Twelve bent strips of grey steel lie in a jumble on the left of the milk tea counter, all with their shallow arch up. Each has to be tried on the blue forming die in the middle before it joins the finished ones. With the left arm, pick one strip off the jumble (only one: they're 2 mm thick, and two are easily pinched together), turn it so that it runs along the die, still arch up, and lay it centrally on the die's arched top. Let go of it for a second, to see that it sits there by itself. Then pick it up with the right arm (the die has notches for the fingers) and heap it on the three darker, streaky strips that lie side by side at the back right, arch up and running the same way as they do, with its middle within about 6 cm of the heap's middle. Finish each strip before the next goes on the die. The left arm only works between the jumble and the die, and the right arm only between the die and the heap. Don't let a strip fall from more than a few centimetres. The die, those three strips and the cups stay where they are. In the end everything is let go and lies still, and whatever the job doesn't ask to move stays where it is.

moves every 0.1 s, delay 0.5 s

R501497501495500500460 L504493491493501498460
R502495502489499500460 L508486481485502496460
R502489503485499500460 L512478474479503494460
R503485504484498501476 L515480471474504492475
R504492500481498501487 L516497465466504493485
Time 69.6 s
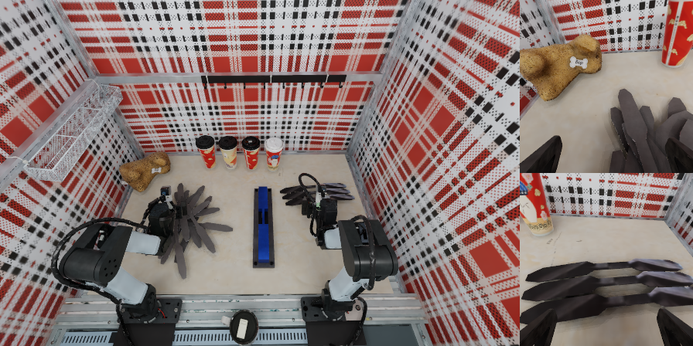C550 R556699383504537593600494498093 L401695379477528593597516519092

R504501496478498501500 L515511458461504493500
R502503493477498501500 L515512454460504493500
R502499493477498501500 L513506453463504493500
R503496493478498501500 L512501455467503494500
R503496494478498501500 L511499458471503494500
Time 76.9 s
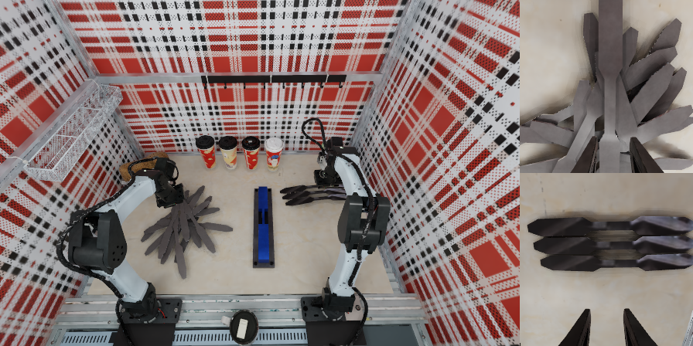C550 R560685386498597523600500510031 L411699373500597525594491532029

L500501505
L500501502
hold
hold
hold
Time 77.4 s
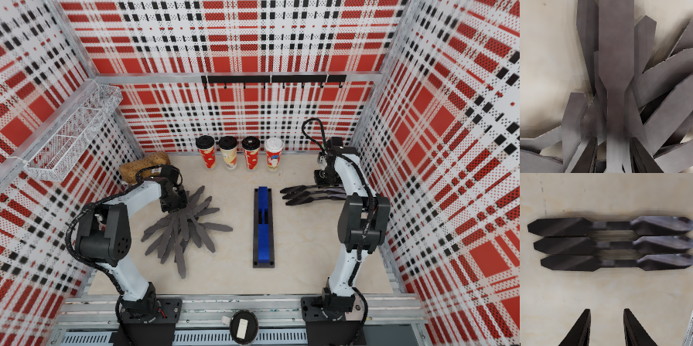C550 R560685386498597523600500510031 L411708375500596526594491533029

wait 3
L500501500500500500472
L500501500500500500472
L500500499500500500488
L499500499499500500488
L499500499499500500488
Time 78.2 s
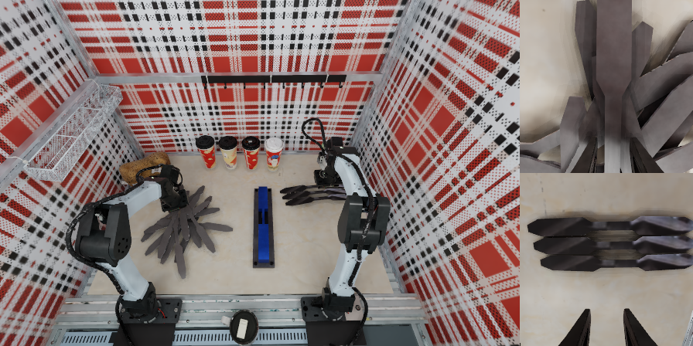C550 R560685386498597523600500510031 L411708376500596527594490533029

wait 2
L500489499
L500477499
L503467499501506502490
L507461500503513504490
L511463500504516505490
L512464501506517505490
L514467503507515505490
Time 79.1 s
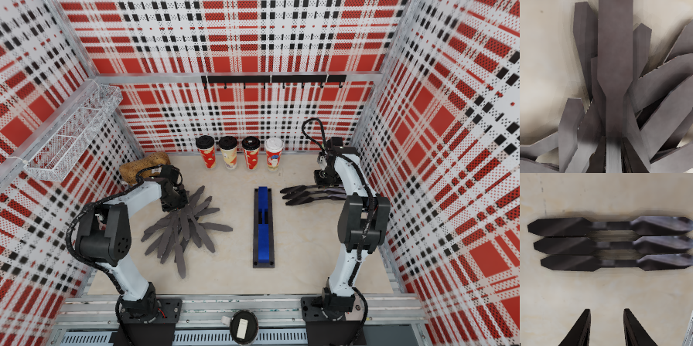C550 R560685386498597523600500510031 L411707376501596526594490533013

L513470504508514504490
L512472506508512504490
L510472508509511504490
L510472509509510504490
L511471509510510503490
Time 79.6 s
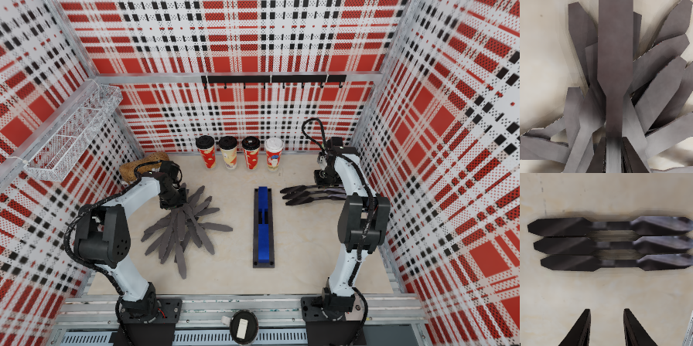C550 R560685386498597523600500510031 L413702374501597523598494520013

L511471509510509503490
L511471509510509503490
L508473509509507502490
L506474510509505502490
L504474510509503501490
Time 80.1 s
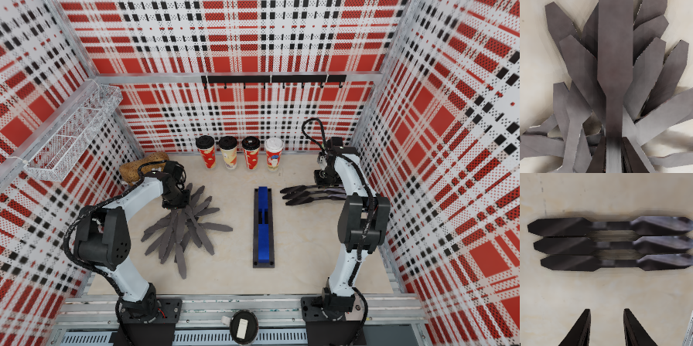C550 R560685386498597523600500510031 L416701372501597523600497508014

L504474511509502501490
L504474511509502501490
L504474511509502501490
L503478510508502500490
L501486506505501500490
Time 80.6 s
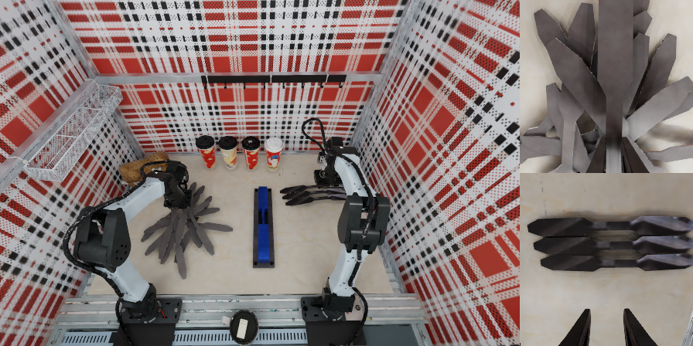C550 R560685386498597523600500510031 L418700372501597523600499501014

L500496503
hold
L500502501
L500502501
L501502501
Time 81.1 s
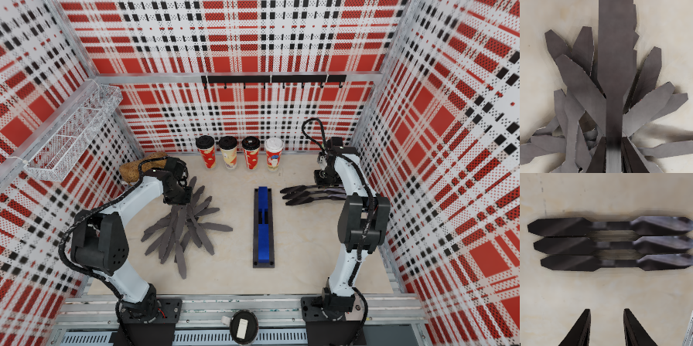C550 R560685386498597523600500510031 L419693374501595531600499499014

L501502501
L500502501
L500502501
L501502501
L500502500
hold
L500502500
L500502500
L500502500
L500502500
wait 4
L513498497
L525497495
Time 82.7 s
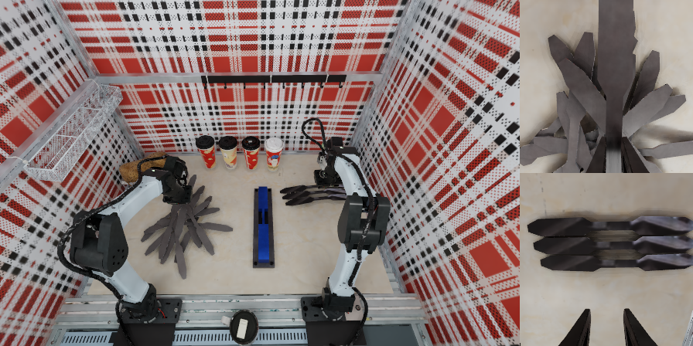C550 R560685386498597523600500510031 L419693375501595531600500499014

L537495493501500500490
L540493491
L537493491500496501490
L534494491500495502490
L533496490500494502490
L533497488500494502490
L533497488500494502490
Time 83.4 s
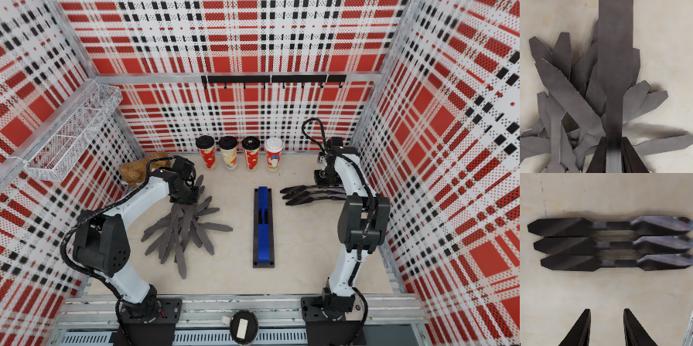C550 R560685386498597523600500510031 L430692373503595532600499494014

L532497489500494502490
L532498489500494503490
L531499488500494503490
L531499488500494503490
L530500487500494503490
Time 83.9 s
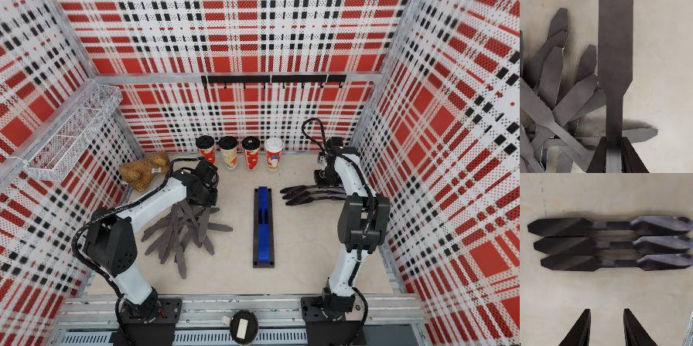C550 R560685386498597523600500510031 L448690370503594533600499493014

L527499489500494503490
L525500489500494503490
L519500491500494504490
L515500492500495504490
L509500493500495504490
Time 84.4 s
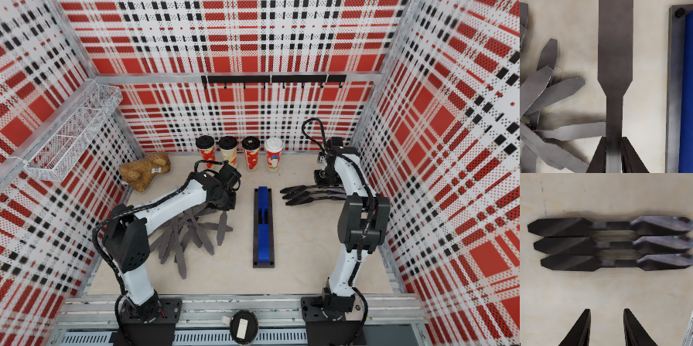C550 R560685386498597523600500510031 L465690366502594534600500494014

L506500493500495504490
L504500494500496504490
L503500495500496504490
L502500496500497504490
L501500496500497504490
